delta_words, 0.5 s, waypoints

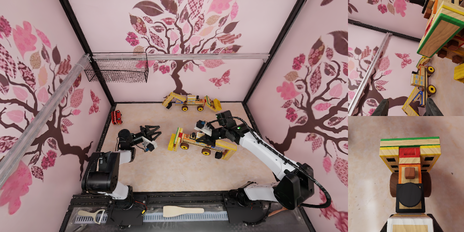R 135 674 396, -73 66 19, 25 0 97, 31. L -90 671 444, 91 -4 42, 14 97 -21, 39. Camera 887, 0 77 63, 100 0 0

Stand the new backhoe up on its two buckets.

R left 33 up 29 away 41 tipaway 4 cw 19 tipleft 4 close 13 L left 45 down 10 away 30 tipnear 16 ccw 11 tipright 5 close 1
